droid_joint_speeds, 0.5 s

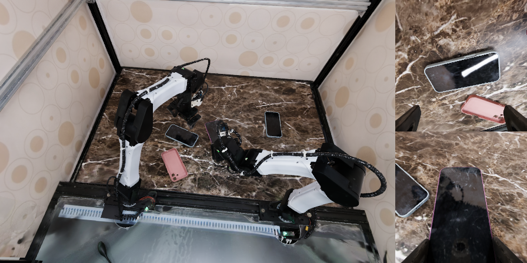R joints 62 85 36 2 32 27, 246 -38 82, 74 26 -62, 35 -94 3, 71. L joints -28 117 101 -80 -1 7, 328 132 111, -6 6 -100, -59 -81 -1, 94. Camera -194 33 858, 53 4 -84, 9 -100 2

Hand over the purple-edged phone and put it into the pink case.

[0.27, 0.31, 0.31, -0.18, 0.18, 0.26, 0.41, -0.07, 0.11, 0.21, -0.11, 0.06, -0.56, 0.00]
